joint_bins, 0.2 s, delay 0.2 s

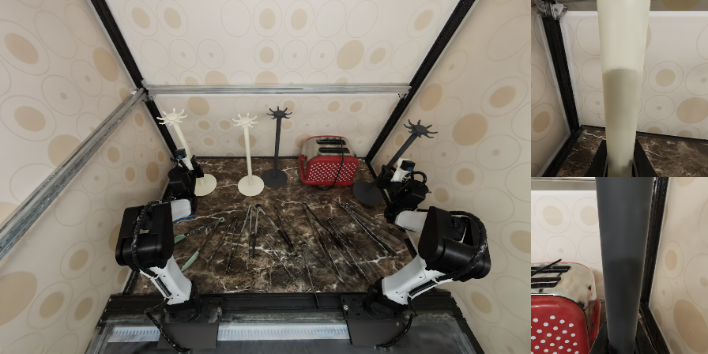R joints -24 101 44 58 -18 -1, 465 -463 223, 99 -12 2, -12 -99 0, 19. L joints 8 105 52 54 -1 0, 522 376 230, 99 14 1, 14 -99 1, 18. Camera -54 65 795, 64 -2 -77, -1 -100 1

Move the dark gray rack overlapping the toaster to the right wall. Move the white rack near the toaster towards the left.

128 130 127 130 128 127 0 128 131 127 133 128 128 0
